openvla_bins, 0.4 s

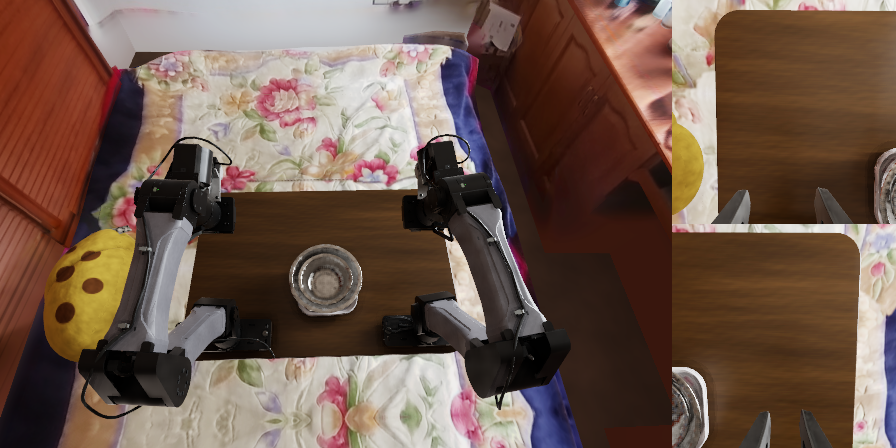R 179 -12 800, -3 14 99, 100 -2 3, 20. L -247 -7 786, -2 12 99, 100 -2 2, 40. Camera 890, 1 -48 -87

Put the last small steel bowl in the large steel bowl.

128 128 128 129 128 128 55 128 128 128 128 128 128 115
